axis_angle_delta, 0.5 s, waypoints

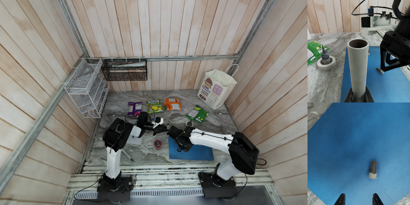R 207 -134 65, 22 -16 -96, -75 -66 -7, 35. L 302 -28 115, -16 -98 -11, -99 16 2, 13. Camera -117 61 905, 64 -1 -76, -3 -100 -2

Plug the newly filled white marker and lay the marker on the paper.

right position: -1.1 -1.3 -1.3; rotation: -0.82 -0.03 -0.57 9.1; gripper: 3.2
left position: 0.0 0.0 0.0; rotation: 0.21 -0.02 0.98 0.1; gripper: 0.0
